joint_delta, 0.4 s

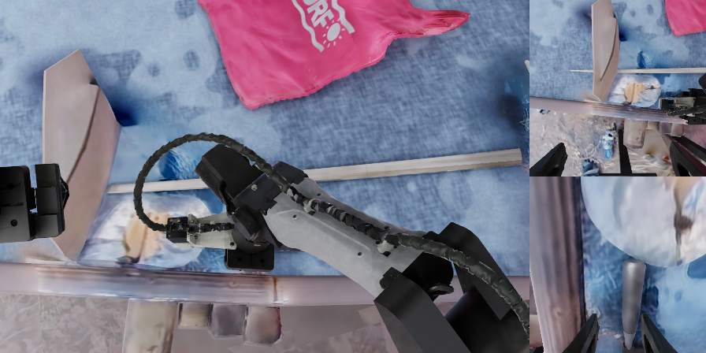R joints 40 116 79 -43 -7 -46, 301 56 26, 5 21 -98, 100 -6 4, 40. L joints 13 77 99 -83 7 10, 276 271 318, 49 -1 -87, 2 -100 2, 93. Camera 56 31 815, 42 -2 -91, -5 -100 0

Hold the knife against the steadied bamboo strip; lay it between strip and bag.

R500542531501508504494
